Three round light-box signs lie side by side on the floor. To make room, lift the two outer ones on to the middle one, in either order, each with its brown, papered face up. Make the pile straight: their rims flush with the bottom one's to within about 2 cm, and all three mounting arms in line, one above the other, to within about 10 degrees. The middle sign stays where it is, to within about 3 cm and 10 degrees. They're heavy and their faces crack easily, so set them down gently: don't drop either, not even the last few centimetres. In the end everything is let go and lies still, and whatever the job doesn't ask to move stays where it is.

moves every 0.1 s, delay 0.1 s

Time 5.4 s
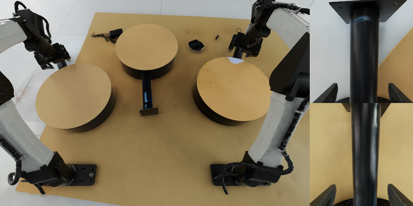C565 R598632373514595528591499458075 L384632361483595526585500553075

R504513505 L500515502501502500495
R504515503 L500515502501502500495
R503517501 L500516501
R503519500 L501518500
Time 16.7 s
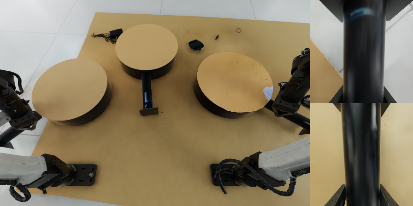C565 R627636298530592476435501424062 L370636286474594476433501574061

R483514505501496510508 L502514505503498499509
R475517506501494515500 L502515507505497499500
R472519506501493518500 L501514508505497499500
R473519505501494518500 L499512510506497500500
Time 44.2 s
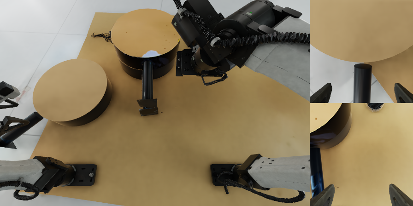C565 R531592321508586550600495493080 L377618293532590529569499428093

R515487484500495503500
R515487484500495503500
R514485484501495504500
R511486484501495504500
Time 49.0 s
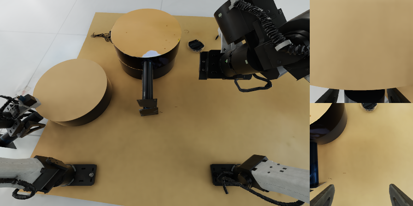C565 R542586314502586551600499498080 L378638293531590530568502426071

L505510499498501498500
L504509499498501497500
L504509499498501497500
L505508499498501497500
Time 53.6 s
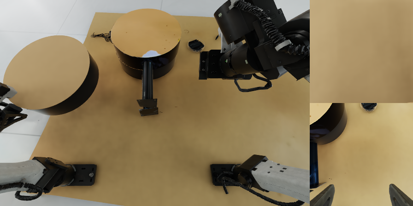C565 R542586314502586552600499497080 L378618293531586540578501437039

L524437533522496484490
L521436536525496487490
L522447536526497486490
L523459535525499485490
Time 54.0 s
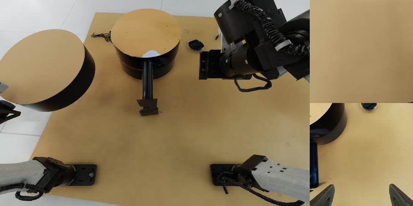C565 R542586314502586552600499497080 L379609293530587539581498441039

L522466535525501485490
L519467537526501487490
L517467537527501488490
L516467538528501488490
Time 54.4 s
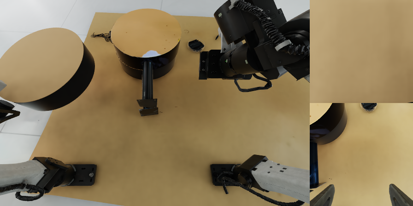C565 R542586314502586552600499497080 L380608292532587538582495443039

L515467537528501489490
L514468536527501489490
L514469535527501488490
L513470533526500488490
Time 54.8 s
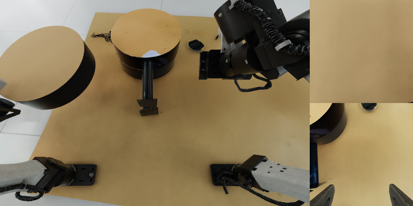C565 R542586314502586552600499497080 L381607293532586539581496442039

L514473530524500488490
L514475527522500488490
L515476525521500488490
L516477524520500487490
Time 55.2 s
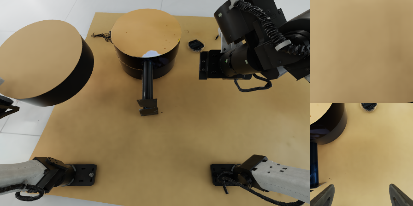C565 R542586314502586552600499497080 L380606295531585543581500441039

L516477523520500487490
L517477523519500486490
L518477524517499486490
L519477526515498486490
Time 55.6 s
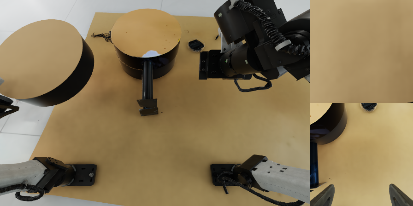C565 R542586314502586552600499497080 L380606296531585543581501441039

L521476528512496487490
L521475529510494488490
L519475530507491490490
L516475530505489492490
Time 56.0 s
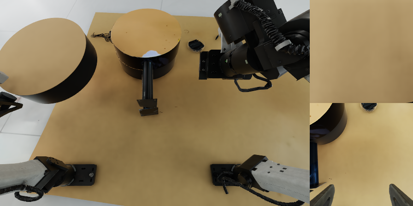C565 R542586314502586552600499497080 L383605298532585541581498441039

L515475531504487494490
L514474532504485496490
L513472534505483498490
L510469537507481500490
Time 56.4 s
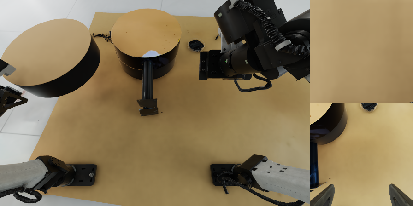C565 R542586314502586552600499497080 L388603301527590534587493450039

L508464540510479502490
L505460544514478505490
L502455548518477507490
L499451552522476509490
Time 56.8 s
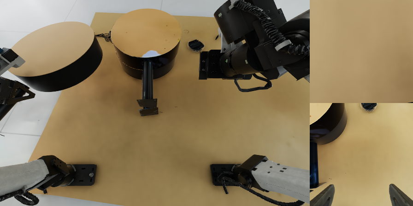C565 R542586314502586552600499497080 L395600303521594527594489467039

L496446555526476511490
L493441558530475512490
L490436561533475513490
L487432563537475514490
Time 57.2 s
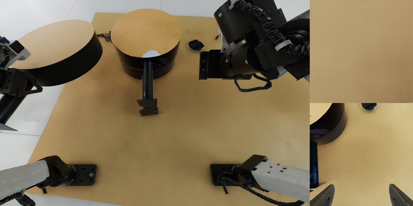C565 R542586314502586552600499497080 L403596305515596525598488485039

L484430564540475515490
L480428565542476516490
L477426566544477517490
L473425567545478517490
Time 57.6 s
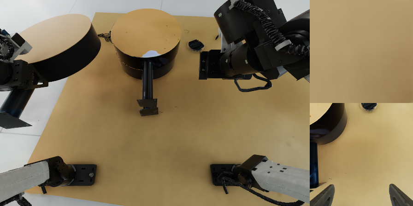C565 R542586314502586552600499497080 L409593306512595527599487500039

L469426567545480518490
L465428567544484520490
L462429567544486521490
L460431566543488523490
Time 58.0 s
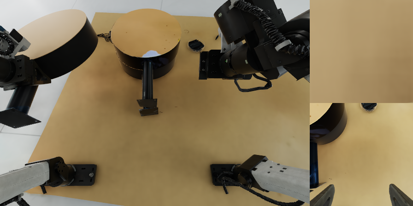C565 R542586314502586552600499497080 L413590307511595530598485511039

L460433565543489523490
L460434565543490524490
L460434565543491524490
L460434565543492524490
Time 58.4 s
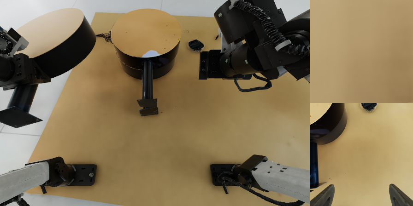C565 R542586314502586552600499497080 L413589307511595530598484514039

L460435565542492524490
L462440565540492522490
L464449563537492521490
L467459562533493518490
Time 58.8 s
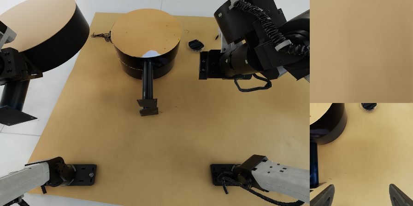C565 R542586314502586552600499497080 L411582308505592539598489514039

L470466561530494516490
L474469559528495514490
L477469557527495512490
L479469557527496510490
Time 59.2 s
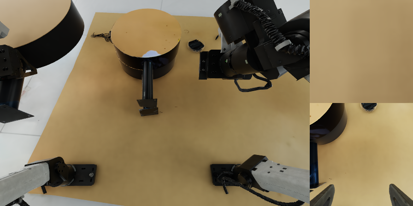C565 R542586314502586552600499497080 L408581310498590543599495515039

L483470555527496508490
L486471553526497506490
L488473550524498505490
L491475547522498504490
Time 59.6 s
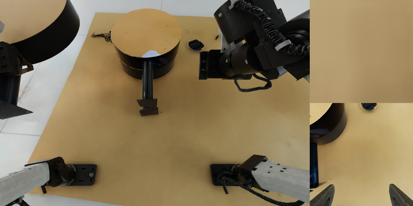C565 R542586314502586552600499497080 L405579312493588547599499516039

L492476543521499503490
L493476541521499503490
L494473539522499503490
L494472539522499503490
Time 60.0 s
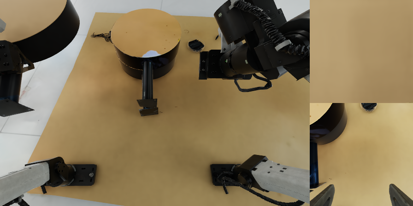C565 R542586314502586552600499497080 L404580314492588546599500517039

L494471539522499503490
L494471539523499503490
L494471539523500503490
L493471539523500503490
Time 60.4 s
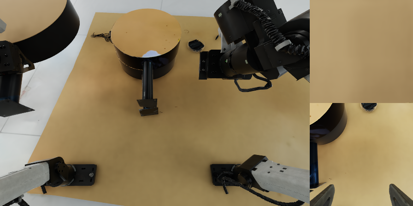C565 R542586314502586552600499497080 L404580314492588546599500517039

L494469539523500504490
L494468540523500504490
L493467540523500504490
L493467540523500504490
L500467542523501504490
L507466544523501503490
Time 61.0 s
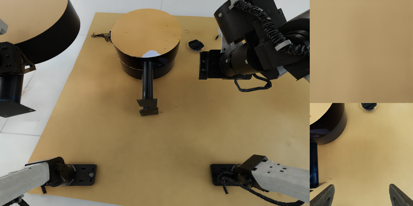C565 R542586314502586552600499497080 L405581314492589545598500517039

L521465548523502503490
L531465552523503502490
L526465551523502502490
L527465553522500501490
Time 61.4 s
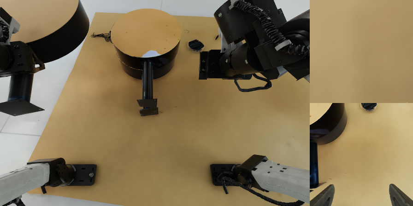C565 R542586314502586552600499497080 L413581315494589545599500513039

L527463555522497502490
L524461554522495502490
L526463552521494502490
L529466549520494502490
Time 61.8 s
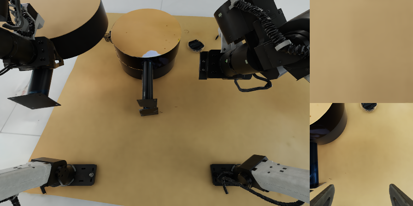C565 R542586314502586552600499497080 L425582319498589545600499506039

L525469546519493503490
L526474544517492504490
L527476542516492505490
L521477540516491505490
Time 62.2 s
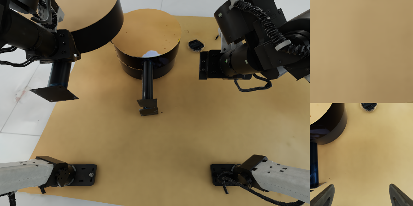C565 R542586314502586552600499497080 L438581324500589545600498504039

L522477541518491506490
L524477541518490507490
L518475541519489507490
L521475543521489507490
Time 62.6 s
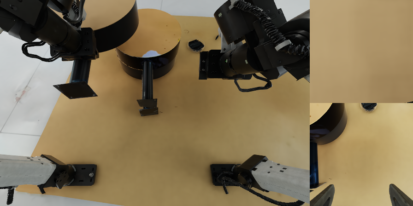C565 R542586314502586552600499497080 L451582326501591542600498502039

L521476542521489507490
L516475542522488508490
L518476543522488508490
L519476543522488509490
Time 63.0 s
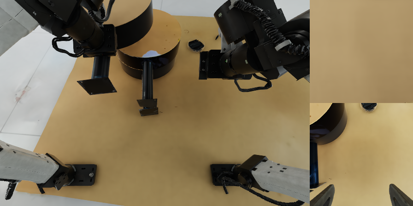C565 R542586314502586552600499497080 L463583329503590543600496502039

L514476542522488510490
L516477542523488510490
L516477540523488511490
L511477540523488511490
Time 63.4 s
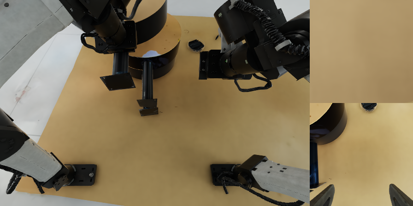C565 R542586314502586552600499497080 L476583333504589545600495502039

L510484540523488512490
L509491540522488512490
L498490538522487513490
L490499536521487513490
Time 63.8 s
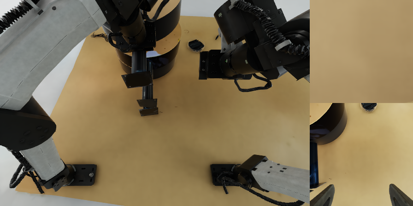C565 R542586314502586552600499497080 L488585336505588547600493501039

L483505535522488512490
L480506535523488512490
L478502534523488511490
L476487530524489509490
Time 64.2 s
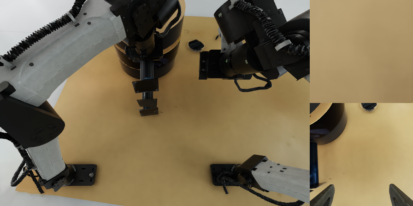C565 R542586314502586552600499497080 L491598337501590544600498502039

L479476533527489506490
L478480528522490507490
L479486524518491508490
L480495517511492509490
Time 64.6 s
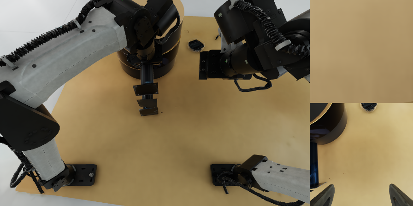C565 R542586314502586552600499497080 L491601338501589546600498502039

L481503512507493510490
L481506509505494510490
L482511505501495510490
L482514502499495510490
L483517499497496510490
L483519497496496510490
L483521495494496510490
L484523493492497510490
L484525491491497510490
L484528489490497511490
L485528490490496511490
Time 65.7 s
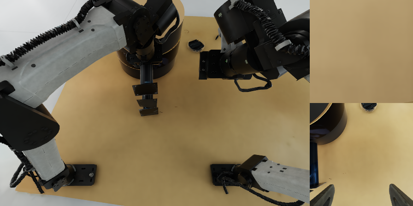C565 R542586314502586552600499497080 L491601337502589545600498501039

L485528490491496510490
L484528491491496510490
L484528493492495510490
L484528492492495510490
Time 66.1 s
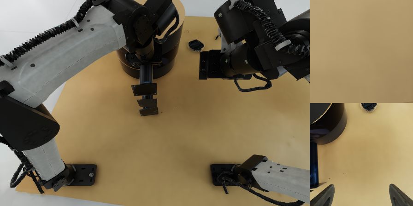C565 R542586314502586552600499497080 L491601337502590544600498500039

L485528492492495510490
L485527492492495510490
L485527492492495510490
L485526492492495509490
L485526492492496509490
L485525491492497509490
L486524491492497508490
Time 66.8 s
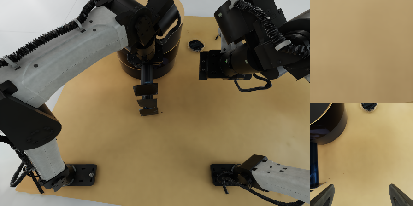C565 R542586314502586552600499497080 L491601337500589545600499502039

L485524491491498508490
L485524491491498509490
L485524491491498509490
L485524491491498509490
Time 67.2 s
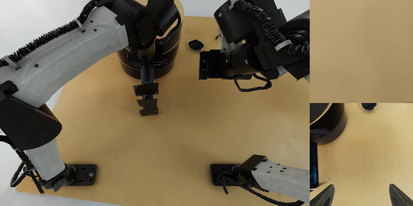C565 R542586314502586552600499497080 L491601337500589545600499502039

L485524491491499509490
L485525490491500509490
L485525490491500509490
L485525490491500509540
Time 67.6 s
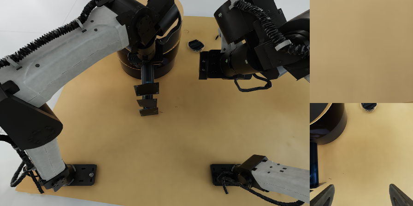C565 R542586314502586552600499497080 L491601337500589545600498504039

L485525490491500509540
L485525489491500509535
L489528485488504509505
L490528485488505508500
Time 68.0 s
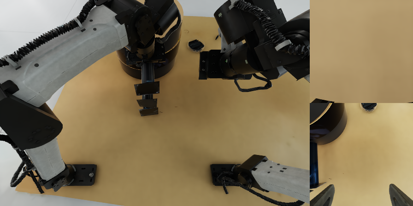C565 R542586314502586552600499497080 L490600339497588548600499508078

L492527485488505508500
L492528485488505508500
L492528485488505508500
L492522483488505508500
L492517480488505508500
L492505476488505508500
L492493471488505508500
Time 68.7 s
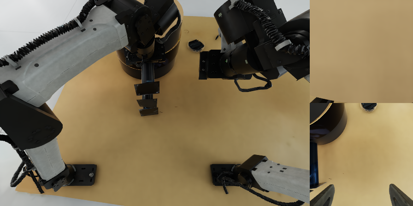C565 R542586314502586552600499497080 L489600339497588548600499509079

L489476465491506507500
L483460460495507505500
L476449455501507504500
L468438452507508502500
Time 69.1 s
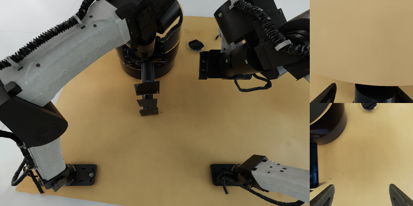C565 R542586314502586552600499497080 L488597335493589545599502511080

L470444459507507501500
L471450465507507501500
L472460470507506503500
L475473471504507505500
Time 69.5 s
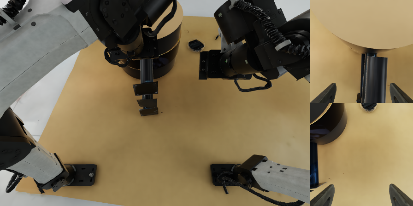C565 R542586314502586552600499497080 L483582328497584554600498509080

L479475474504507504500
L486478478502507502500
L490483481501507502500
L492487483499507502500
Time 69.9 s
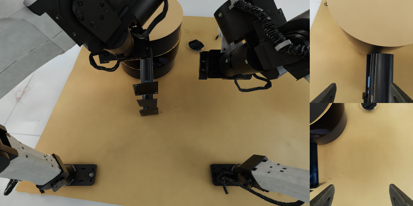C565 R542586314502586552600499497080 L478577325495581559599499510080

L493490483499508503500
L494490483498508502500
L494490483498508502500
L494489485498507502500
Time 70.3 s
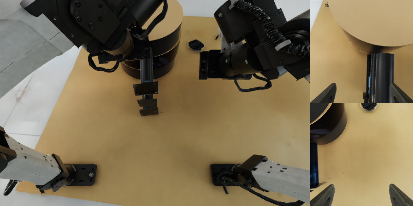C565 R542586314502586552600499497080 L478576324495580560600499510080

L494494487498506502500
L497501491497504503500
L499505494496503502500
L501506497497501502500
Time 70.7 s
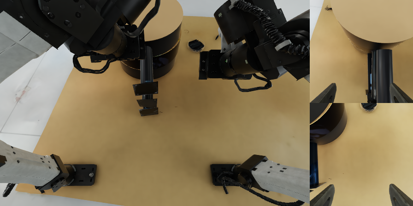C565 R542586314502586552600499497080 L476573321497579561600500505080

L501505499
L502503501
L502503502
L502502502
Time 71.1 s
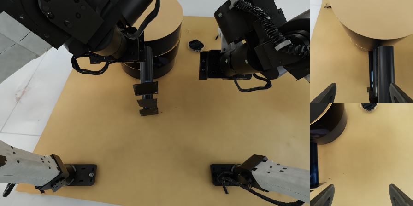C565 R542586314502586552600499497080 L476573320497581559600501504080

L502502502
L502502502
L502502502
L502502502
L502502502
hold
L501498501
L500498501
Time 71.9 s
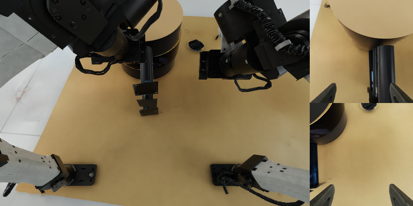C565 R542586314502586552600499497080 L476574320496581558600502504080

L500498501
L500498501
L500498501
L500498501
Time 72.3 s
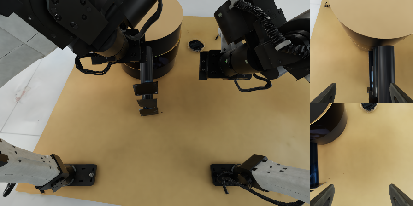C565 R542586314502586552600499497080 L476574320496581558600502504080

L500498501
L500498501
L500498501
hold
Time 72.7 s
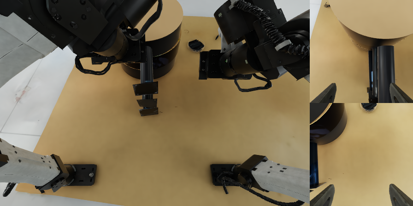C565 R542586314502586552600499497080 L476574320496581559600502504080

hold
hold
hold
hold
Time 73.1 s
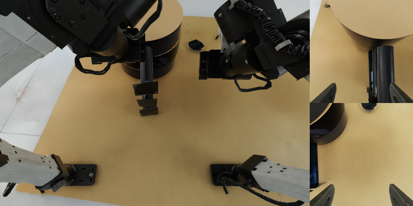C565 R542586314502586552600499497080 L476574321496581559600501504080

done
